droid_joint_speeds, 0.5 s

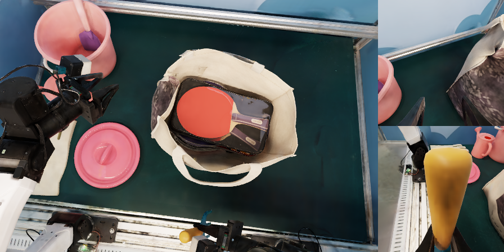R joints 78 40 35 -25 -1 -5, 54 -33 200, 16 84 -52, 99 -15 8, 20. L joints 1 67 55 -14 31 11, 368 225 272, 78 -50 -38, -52 -85 5, 49. Camera 150 7 803, 25 2 -97, 11 -99 1

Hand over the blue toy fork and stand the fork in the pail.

[-0.13, 0.05, -0.11, 0.52, 0.00, 0.12, 1.00, -0.25, -0.39, -0.18, -0.14, -0.02, -0.05, 0.49]
